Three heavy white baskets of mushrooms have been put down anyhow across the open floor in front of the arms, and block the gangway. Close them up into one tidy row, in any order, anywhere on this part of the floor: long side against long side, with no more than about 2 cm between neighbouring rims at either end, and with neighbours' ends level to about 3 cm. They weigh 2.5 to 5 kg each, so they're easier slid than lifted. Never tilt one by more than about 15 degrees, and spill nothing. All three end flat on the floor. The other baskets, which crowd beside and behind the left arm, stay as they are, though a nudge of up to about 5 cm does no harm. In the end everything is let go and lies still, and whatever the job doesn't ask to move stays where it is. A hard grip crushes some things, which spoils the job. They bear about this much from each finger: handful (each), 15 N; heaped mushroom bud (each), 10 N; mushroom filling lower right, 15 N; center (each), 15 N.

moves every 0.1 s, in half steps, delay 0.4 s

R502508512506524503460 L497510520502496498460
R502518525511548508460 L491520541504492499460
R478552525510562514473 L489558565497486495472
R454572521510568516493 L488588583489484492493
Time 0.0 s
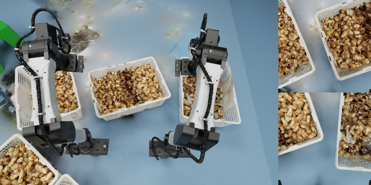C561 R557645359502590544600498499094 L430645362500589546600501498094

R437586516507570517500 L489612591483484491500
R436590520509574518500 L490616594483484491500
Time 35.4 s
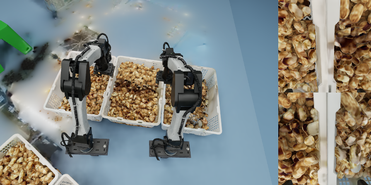C561 R542708381501600507599500486070 L455708394505600506599496484069

L500504500
L500504500
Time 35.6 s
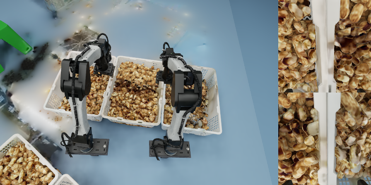C561 R542708381501600507599500486070 L455708394505600506599496484069

L500504500
hold
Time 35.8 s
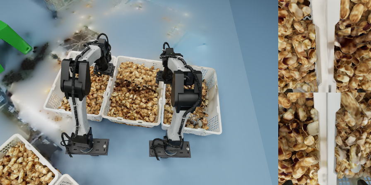C561 R542708381501600507599500486070 L455708394505600506599496485069

L502504500
L502504500
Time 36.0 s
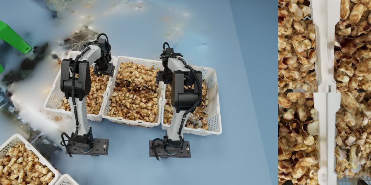C561 R542708381501600507599500486070 L455708394505600506599496485069

hold
hold
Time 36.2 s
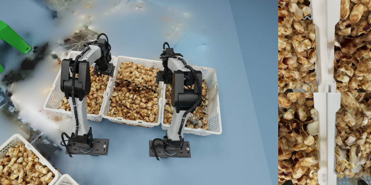C561 R542708381501600507599500486070 L455708394505600506599496485069

hold
hold
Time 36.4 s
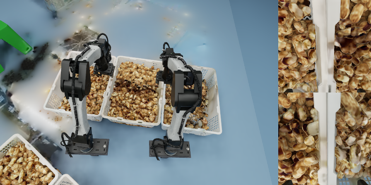C561 R542708381501600507599500486070 L455708394505600506599496485069

done
